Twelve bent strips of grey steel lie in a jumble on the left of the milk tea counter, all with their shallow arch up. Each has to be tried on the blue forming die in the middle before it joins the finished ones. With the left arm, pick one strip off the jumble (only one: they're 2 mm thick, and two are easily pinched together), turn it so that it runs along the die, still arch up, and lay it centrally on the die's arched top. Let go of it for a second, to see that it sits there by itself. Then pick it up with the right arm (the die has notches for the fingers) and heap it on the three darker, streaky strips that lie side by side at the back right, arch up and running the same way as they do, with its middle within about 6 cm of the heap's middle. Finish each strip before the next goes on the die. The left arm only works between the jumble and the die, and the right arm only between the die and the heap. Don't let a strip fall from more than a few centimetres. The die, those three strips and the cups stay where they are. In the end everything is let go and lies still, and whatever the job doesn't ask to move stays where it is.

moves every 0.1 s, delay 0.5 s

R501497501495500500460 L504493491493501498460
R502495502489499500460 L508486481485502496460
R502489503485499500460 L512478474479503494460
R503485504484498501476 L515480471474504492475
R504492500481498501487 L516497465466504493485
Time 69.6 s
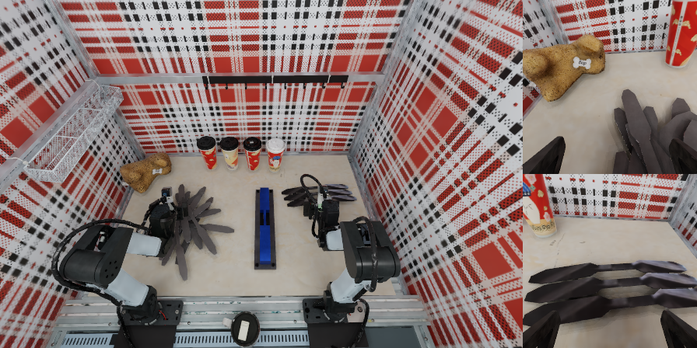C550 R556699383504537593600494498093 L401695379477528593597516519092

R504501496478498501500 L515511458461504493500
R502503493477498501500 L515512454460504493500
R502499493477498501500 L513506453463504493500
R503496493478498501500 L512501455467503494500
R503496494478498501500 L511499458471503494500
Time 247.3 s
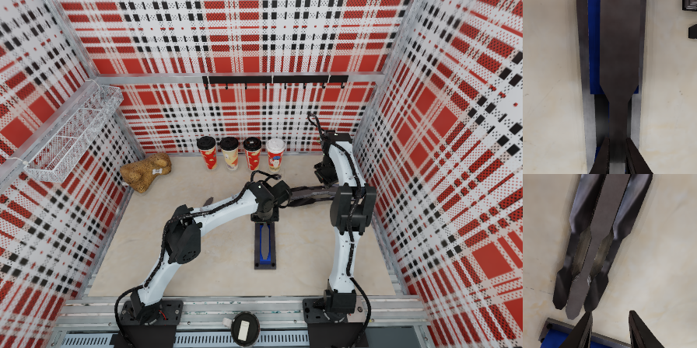C550 R562685389508600503546499411034 L500701360503596528600498498014

L498499500500500501526
R489500495499495500500 L497486500500500501520
R478500490499490500500 L497474499
R467500483498484500500 L486469498499502501500
R460496480499480501500 L474472496498504502500
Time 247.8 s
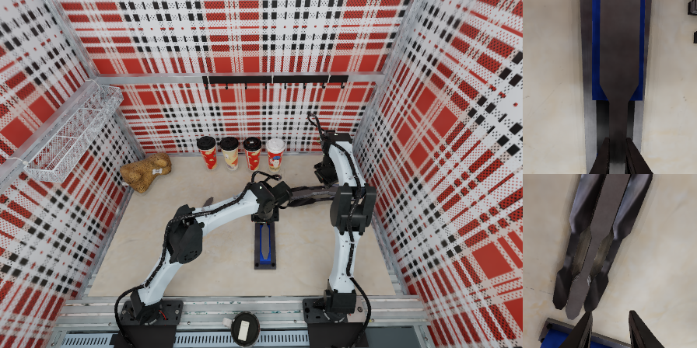C550 R562685389508600503546499411034 L499702360501596529600499500018

R459486481503478502500 L459482492497505503490
R461483483505478502500 L452480494498506502490
R462485482504479502500 L453481496500507499495
R461488482503478503500 L459485498501509497500
R461490482502478503500 L462492498500510496500
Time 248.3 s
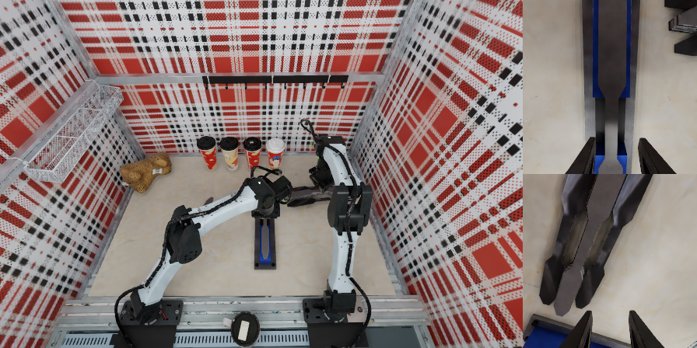C550 R554690385508600497556493417034 L499695361502595531600498500038

R461491481502478503500 L464497498500511496500
R461490481503478503500 L465498499500511495500
R461490479503478503500 L465498498500511495500
R461489480503479503500 L466497498501511495500
R462489480502479503500 L466498498501511495500
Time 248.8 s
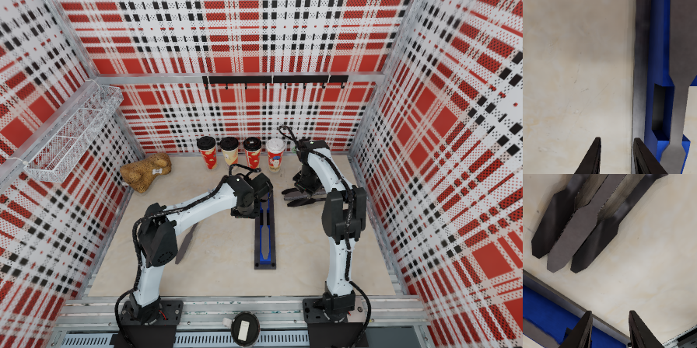C550 R538688377506600498576494436034 L478692359497596529600504496029

R462490480502479503500 L466499498501511495500
R462492478501479503500 L466500498501511495500
R463494478501478504500 L466502498501512495500
R463497478500478504500 L467503497501512496500
R467502482501480504500 L469503497501512496500
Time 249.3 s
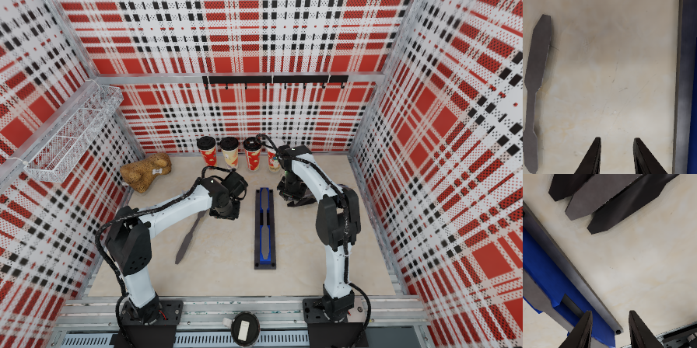C550 R522687370505600499591495459034 L460693359499596528599504490029

R470507485501481503500 L472504497501512496500
R477512490501485503500 L477504497501511495500
R482515495501488503500 L482504497502511495500
R487517498501492502500 L487502497502510495500
R490518500501495502500 L490501498502510495500
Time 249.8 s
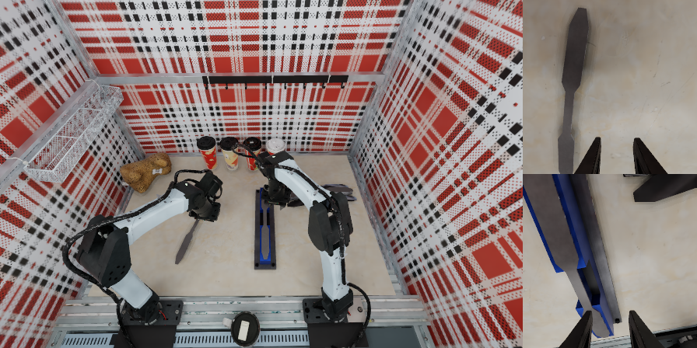C550 R507688362503600498599497485034 L442696359501596528599504484029

R492518500500497501500 L493501498502509495500
R493517500 L495501498502508495500
R494515500 L497501497502507496500
R495514499 L497500497502506496500
R495513499 L497500497502506496500
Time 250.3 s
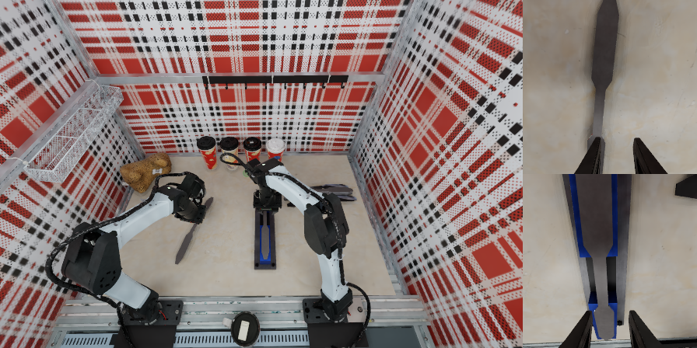C550 R501693360501600498600498498034 L431698359502596527598504478029

R496513499 L497500497502505495500
R496514499 L497500497502505495500
R496513498 L499500497501505495500
R496510498 L502499498501505495500
R496507498 L504498498502505495500
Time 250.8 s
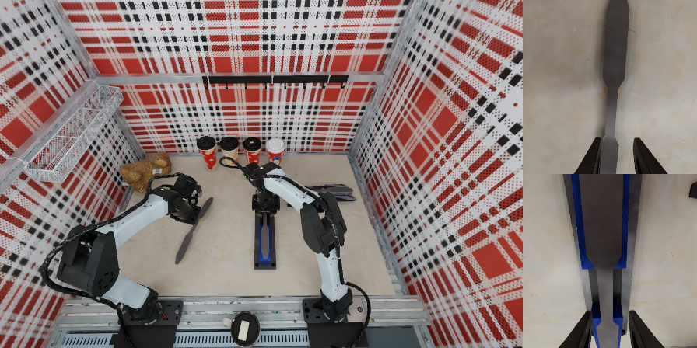C550 R500697361501600498600499499034 L427700359503596527597504475029

R497505497 L506498497502505495500
R497504497 L506498497502504496500
R497504496 L505498497501504496500
R498504496 L505497497501503496500
R498504497 L505497498501503496500
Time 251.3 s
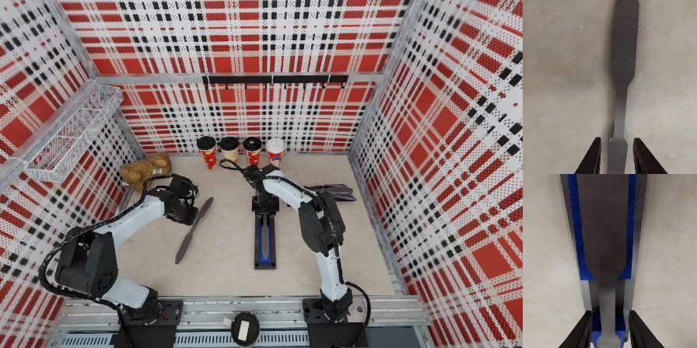C550 R500700361501600499600499499034 L424700359504596527596503473029

R499502498 L503499498501502497500
hold
hold
hold
hold
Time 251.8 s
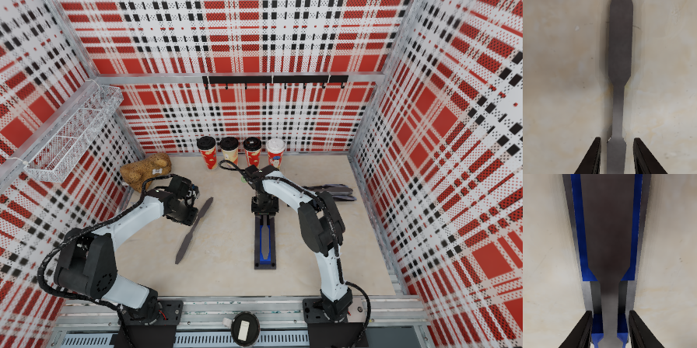C550 R499701360501600498600499500034 L425700358507596528596501471029

hold
hold
R500499500501500500466 L499511501
R500499500500500500466 L499522502
R500499500500500501487 L499532502
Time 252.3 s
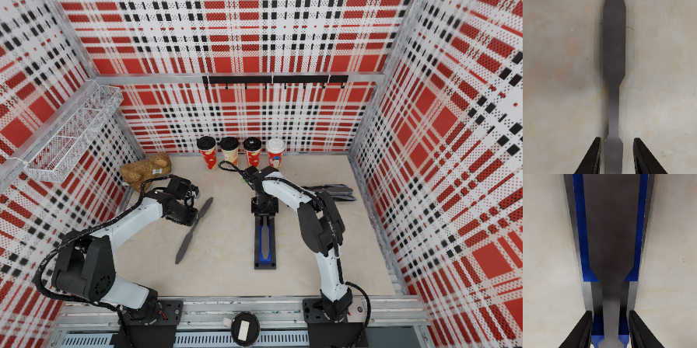C550 R499701360501600498600499500034 L426700358509595528595500470029

R500499500500500501487 L500537503
R501486501501500500487 L501534505
R502474501 L501528507
R510466505501507500490 L501517508
R518460509501513501490 L501509506
R530468511500521500490 L501505504
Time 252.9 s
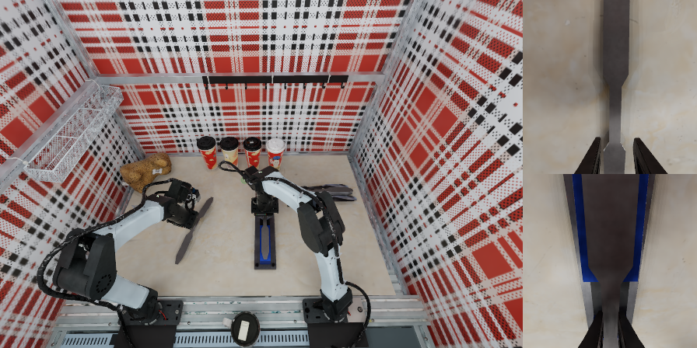C550 R499702360501600498600499500014 L425707357509596528595500470029

R538475512500526500490 L501505501
R542481513500529500490 L500506499
R539483514502530500490 L500506499
R538484513502530501490 L500506498
R538486513502531500490 L500504498
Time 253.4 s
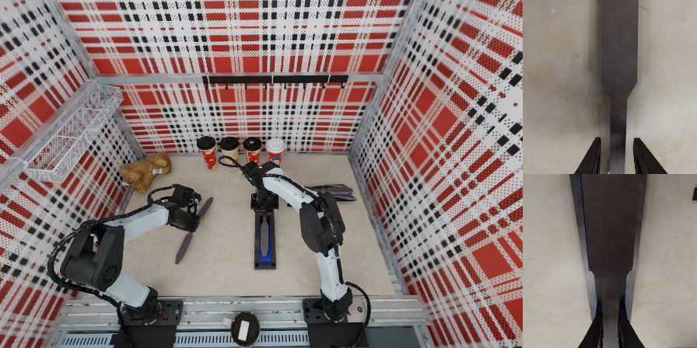C550 R501695362500600498600499494014 L425713359509595530595500470029

R538488513502531500490 L500502499
R538489513502531500490
R538490513502530500490 L500501499500499500472
R538491513502530500490 L500500499500499500472
R538492514502530500490 L500500500500499500488
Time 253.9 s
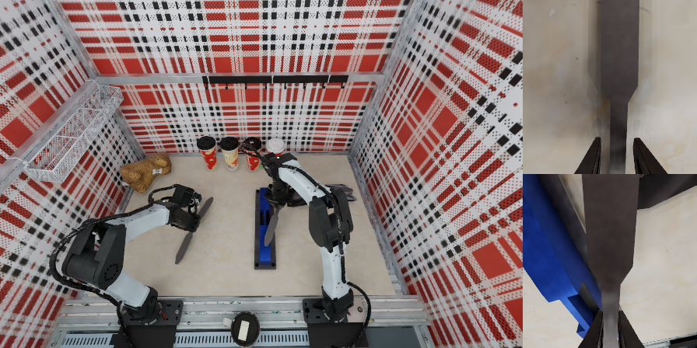C550 R516694369501600496592498460014 L425714359509595529595500470029

R537493515502530500490 L500500500500499500488
R533493515502528500490 L500489500500499500488
R529494515502526500490 L500478500
R524496514501522500490 L504468500500494500490
R520499511500519500490 L507461502500489500490
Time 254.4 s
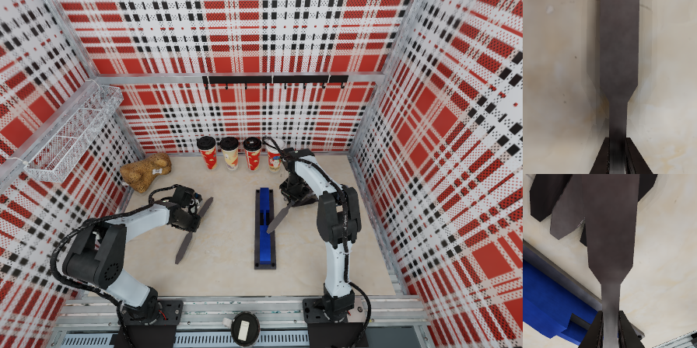C550 R530694374500600496572497430014 L425714359509595529595500470013

R515498507500514499490 L508464504502489499490
R514497505500512499490 L508470504502488500490
R514496506500512499490 L507476502502487500490
R516497507500512499490 L507478503502487500490
R516498506500511499490 L508478505503488500490
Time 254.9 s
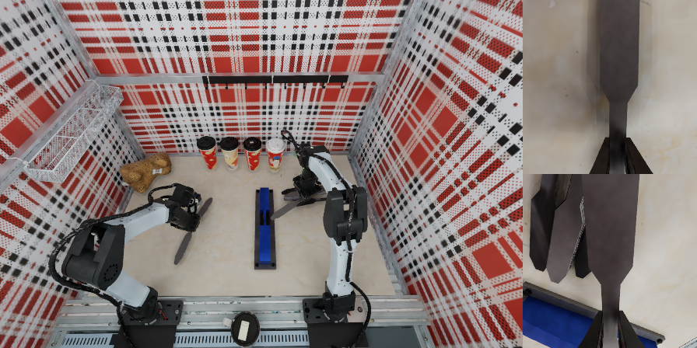C550 R540693379499600498549499413014 L426711358508596526596499473013

R515498504499511499490 L507480506503489500490
R514497505499510499490 L507482507503490501490
R514497505500510499490 L507484506503490501490
R515497505499510499490 L506486506503490501490
R513497502499508499490 L506488506502491501490
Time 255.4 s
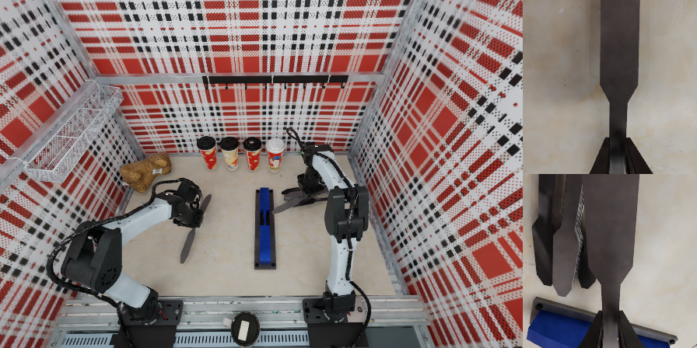C550 R544694381499600499539499408014 L430705357505597525599499485013

R510497502499506499490 L506488506502491501490
R507497500499505499490 L504488507502493501490
R506497500499504499490 L502489506503495501490
R506497500499504499490 L500490506503496501490
R506497500499503499490 L500490506503497501490
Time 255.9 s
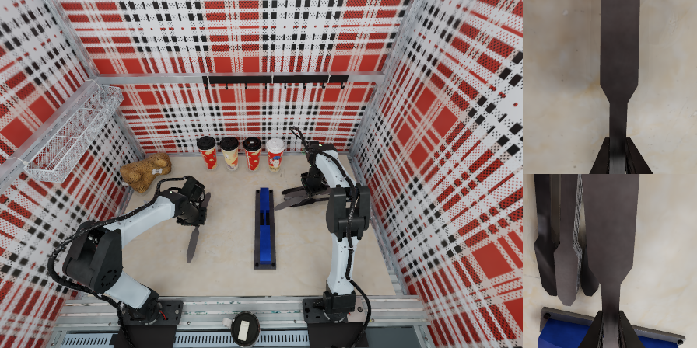C550 R547694383499600499532499405014 L433703357503597526600499494014

R506498500500503499490 L500490506503498501490
R505499500 L501490506503498501490
R503500499 L501491506503499501490
R502499499 L500494504
L499497502
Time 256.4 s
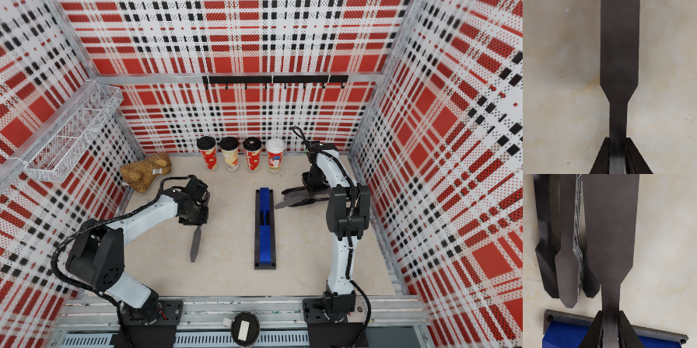C550 R547693383499600499530499405014 L434703358501597525600499499014

hold
hold
hold
hold
hold
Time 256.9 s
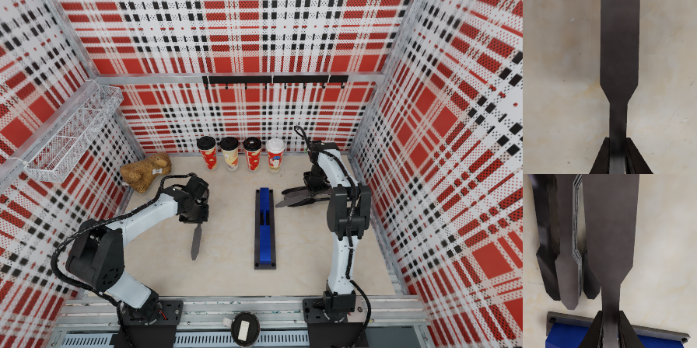C550 R548693383499600498528499404014 L434701359500596528600500500014

R509500508499503501490 L510494501
R517501516499505501490 L520489501
R525504525499508502490 L529485501
R528509526497509502490 L531487499
R524516523496509503490 L529491496497498502490
R518521521495509503490 L528493495497497502490
R510527515495507503490 L528495495497497502490
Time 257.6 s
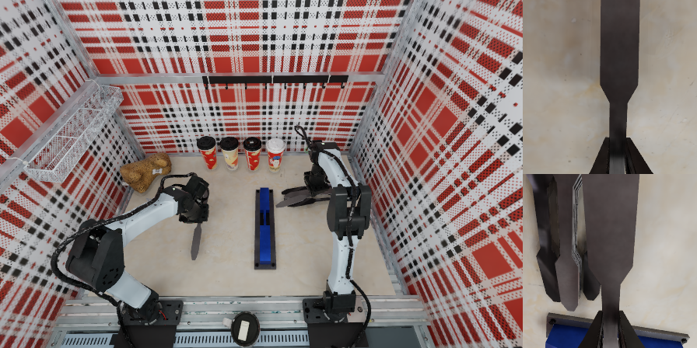C550 R551692385500600499526499403014 L436698360500596529600500500014

R504530513496505503490 L528496495497497503490
R498527508497503503490 L528498495497497503490
R496523508499501503490 L529499495497498503490
R496514508501501503490 L531501494497498503490
R496508507502501503490 L535503494498497503490
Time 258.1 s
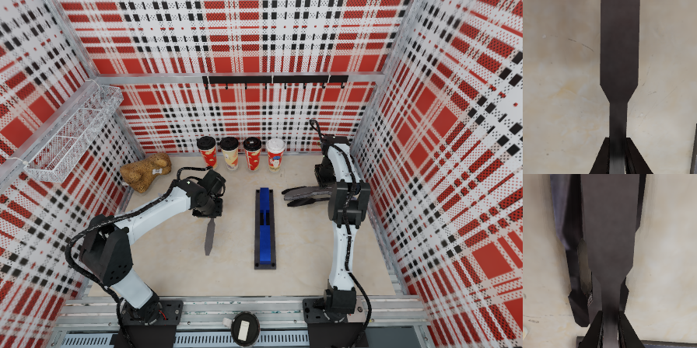C550 R562698397500600498513498401014 L451691360502595530600498498014

R497507505 L537504495498497503490
R497507504 L526506495498497503490
R497507503 L525506496498497504490
R497507503 L527506496498497504490
R497507502 L534506496498498504490
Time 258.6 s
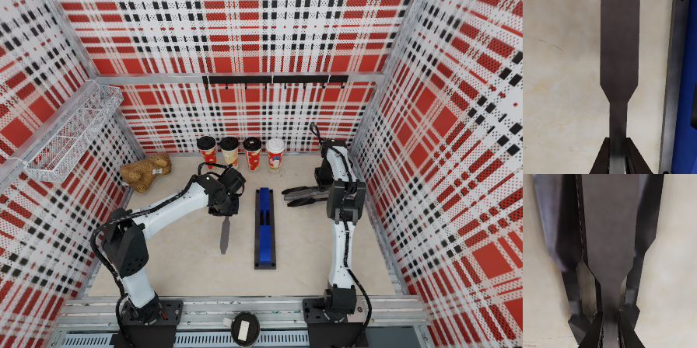C550 R563705398499600495511495401014 L467688360502595530600499497014

R498506501 L527508494498499504490
R499503500 L522511494497498504490
L519514496498497505490
R500500500500500500521 L522520500498498505490
R500499500500500500521 L523526500498498505490
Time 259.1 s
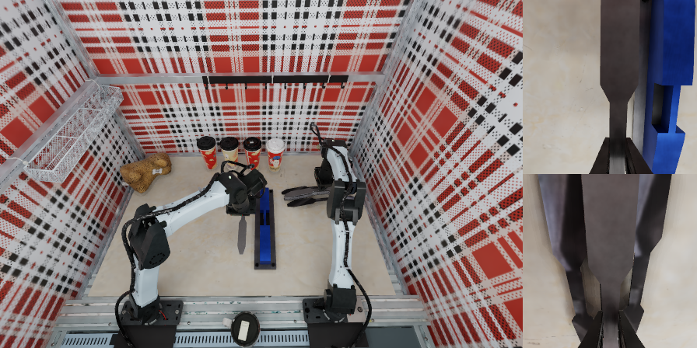C550 R562706399497600496511496401014 L483687360502595530600498498014

R500499500500500500517 L517531500498499505490
L509533501498499504490
L503530502499499504490
L502526504500499503490
L500523503499499503490
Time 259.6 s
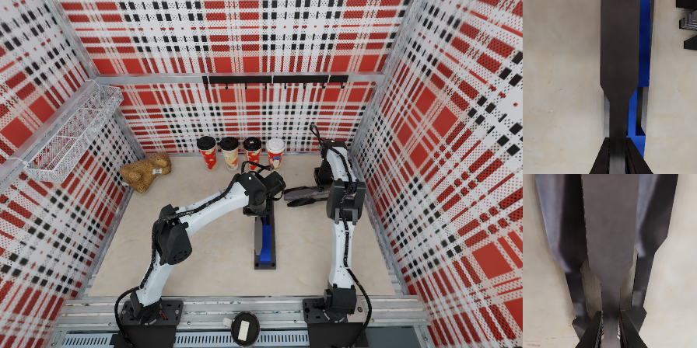C550 R562707399496600496511496401033 L496690360502595530600498499014

L498520501499499503490
L496517499499499504490
L495514499499499503490
L495514499499500504490
L495514498499500504490
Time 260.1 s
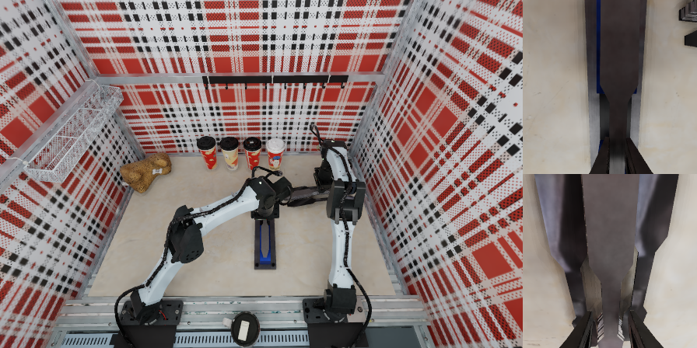C550 R562707399496600496511496401033 L500697361501596529600500499014

L496511499499500503490
L497509499
R500488499501499499505 L498505499
R500476499503499499505 L499502500
R495465496505492499500 L499500499499500500526
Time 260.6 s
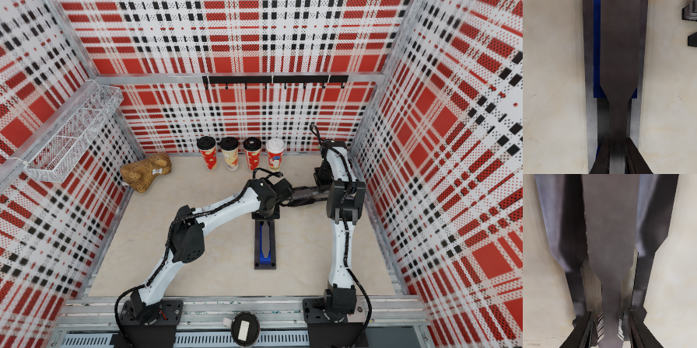C550 R562707399496600496511496401033 L499699361500596529600501500014

R491457492505485499500 L500499499499500500526
R481454485505478499500 L499486499499500500520
R474452481505474499500 L499473499
R464459477503471499500 L490464499500501500500
R459470474500470499500 L480463496499502501500
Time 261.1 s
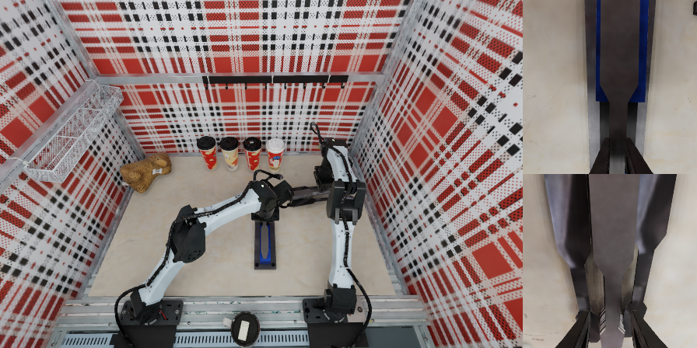C550 R562704400496600497511497401037 L499701361498596529600502500018

R459482472499471498500 L465470493498504502500
R462487471498472498500 L458467493499505500500
R463487472500472499500 L453468496500505498500
R463484477504472500500 L458472500501505495500
R463484477505472500500 L462480499501506495500
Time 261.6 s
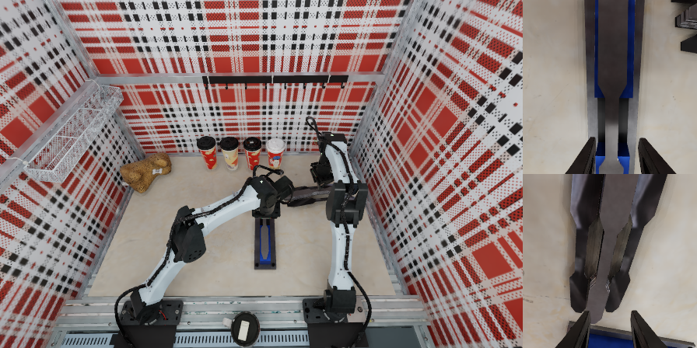C550 R553692394497600499537500407037 L499695361499596529600502500038

R462484480507472500500 L464486498501507495500
R462486481507472501500 L465487498501507495500
R462487480507472501500 L465486498501507494500
R462488480507472501500 L465485499501507494500
R462488480507472502500 L465486498501508494500
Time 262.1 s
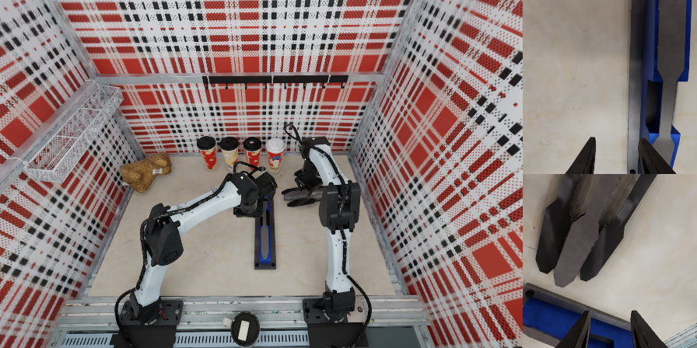C550 R538691382499600490565494424037 L480689358495596528600506497038

R462488480507472502500 L468487498501508494500
R462488480506473502500 L471488497501508494500
R462490479506473502500 L476489497501507494500
R462492479506473502500 L480490497501507495500
R465497480506474502500 L484491498501507495500
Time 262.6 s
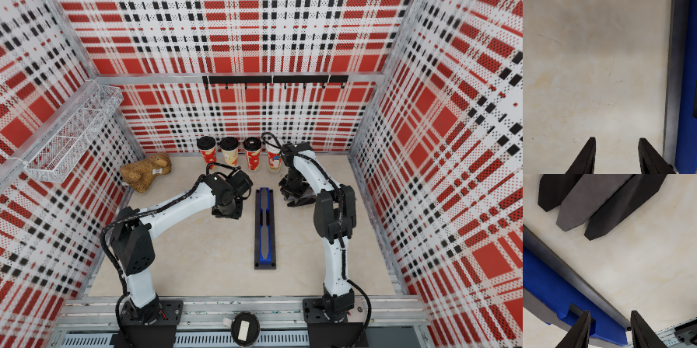C550 R523690372501600492586495449037 L462688357497596527600506493038

R467500484506475502500 L487491498501506495500
R472506489506479503500 L489491498501506495500
R477509494506483503500 L490491498501505495500
R484507497505488503500 L494491498501504495500
R488506501505492503500 L494492498501504496500
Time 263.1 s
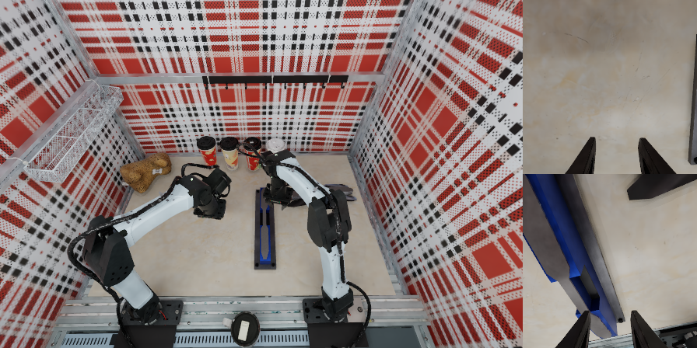C550 R509690363502600493598496479037 L450686356499596527599504489038

R490507503505495503500 L494492498501504496500
R491509502504496502500 L493492497501504496500
R491509501504496502500 L493491498501503495500
R492507501504496502500 L496491498501503495500
R493508501503496501500 L500492498501503495500
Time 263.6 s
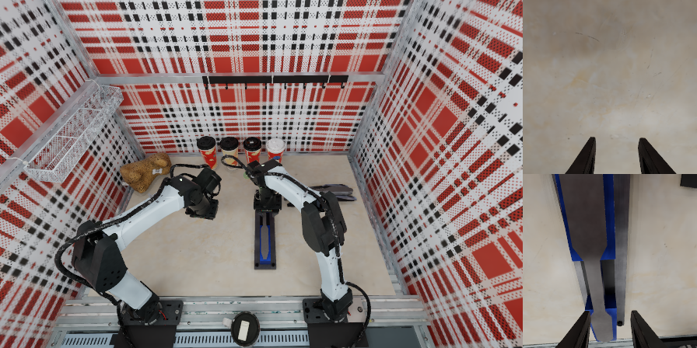C550 R502695359502600495600498497037 L445686356500596527599503486038

R494507501503497501500 L502493498501503496500
R494508501503497501500 L503494498501503496500
R494511500502497501500 L503493498502502496500
R494508500502497501500 L503493498501502496500
R494506500502497501500 L502493499501502496500
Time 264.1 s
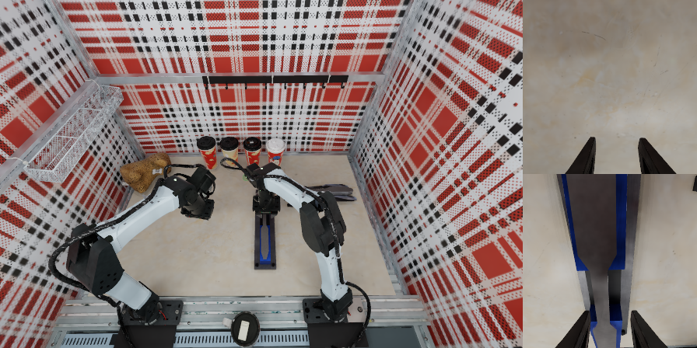C550 R501699360501600496600498497037 L441685356501596526599503485038

R495505499501497501500 L502495500501501497500
R495505498501497500500 L501498501
R496504498501497500500
R496505498501497500500
R496504498501497500500
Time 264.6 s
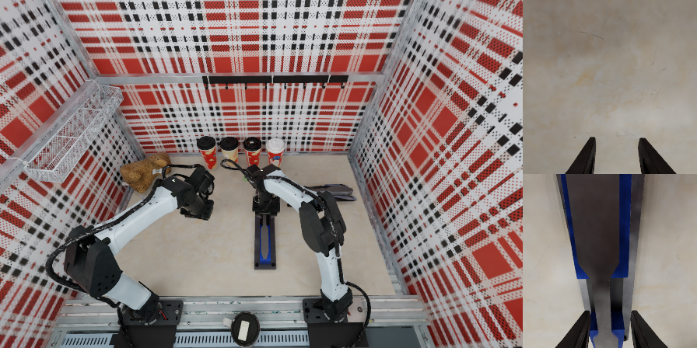C550 R500700361501600498600499497037 L442684355504596527599501483038

R497502499
hold
hold
hold
hold
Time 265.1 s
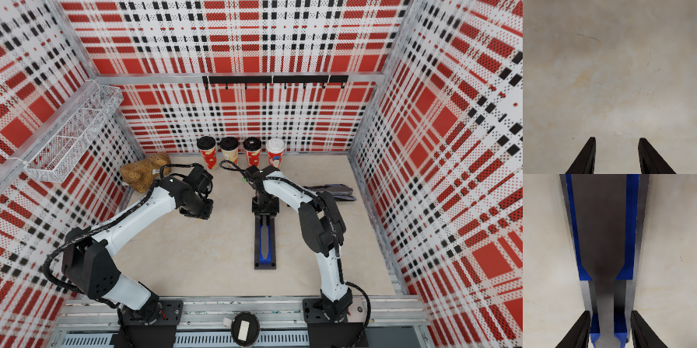C550 R499701360501600498600499499037 L442684355506596527598499483038

hold
R501499500500500500463
R501499500500500500463
R501499500500500500485
R501498500500500500487
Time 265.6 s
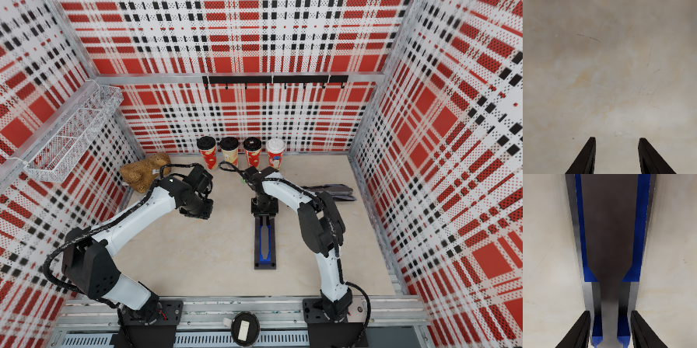C550 R499702360501600499600499500037 L442684355506596528598499483038

R501499500500500500487
R501499500500500500487
hold
hold
R502486500
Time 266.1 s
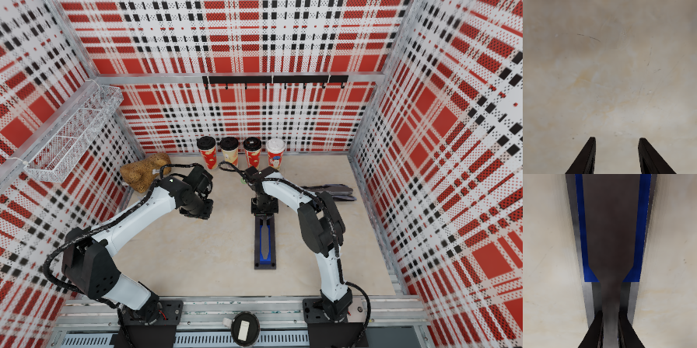C550 R499702360501600499600499501014 L442684355505596527598499483038

R502474501
R510465504500507500490
R517461509500514501490
R527470510500521500490
R536477512499527500490
R537484512500529501490
R535485514502530501490
R533486514503530502490
R533488514503530502490
R534490513503530501490
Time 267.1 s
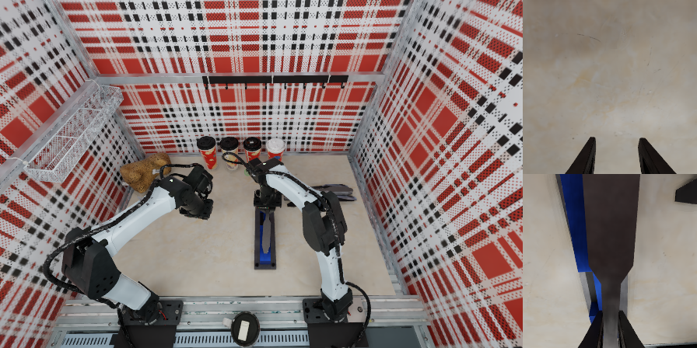C550 R505694364502600497599498487014 L442684355505596527598499483038

R534491514503530501490
R533491515503530501490
R533491516503530501490
R533492517503530501490
R532493518504530501490
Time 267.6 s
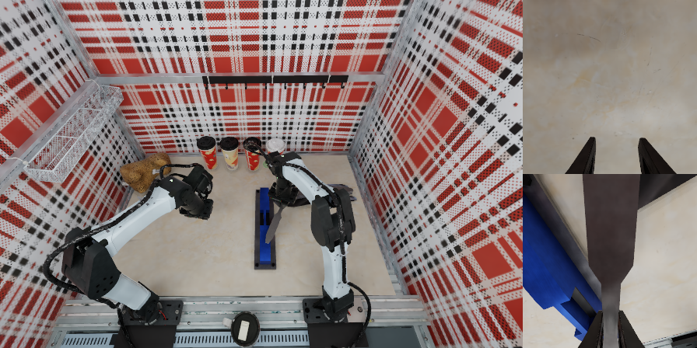C550 R519694370502600496588497453014 L442684355505596527598499483038

R529494518503528501490
R526496517503525501490
R521497516502522501490
R518499513501519501490
R514500512501516501490
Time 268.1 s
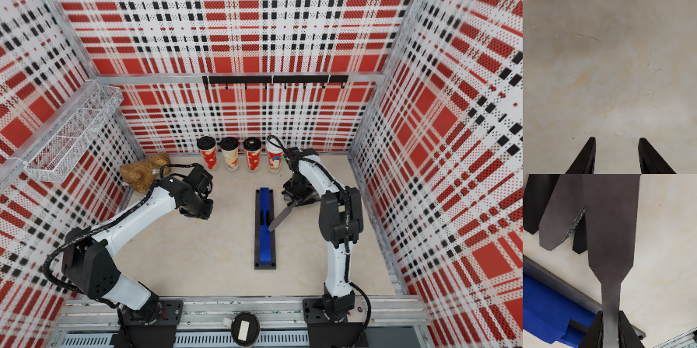C550 R533693375501600496566497425014 L442684355505596527598499483038

R512499510501514501490
R510499509501513501490
R510498508501512501490
R507498507501509501490
R507499507500508501490
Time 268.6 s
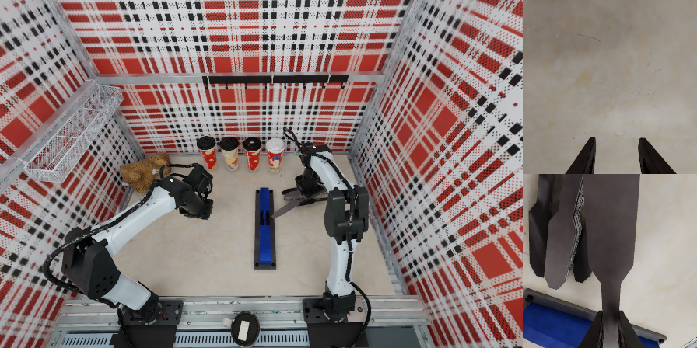C550 R542693379500600498546498411014 L442684355505596527598500483038

R507499507500508501490
R508499507500509500490
R509499505500510500490
R507498504500508501490
R505498504500506501490
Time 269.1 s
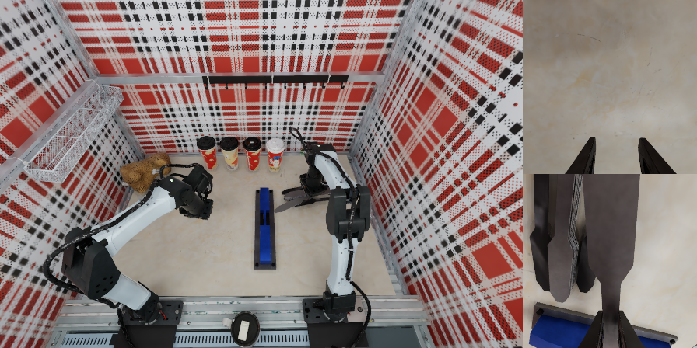C550 R546693381500600499537499407014 L442684355505596528598500483038

R504498503500504500490
R502498503500504500490
R502498502500503501490
R502498502500503500490
R502499502
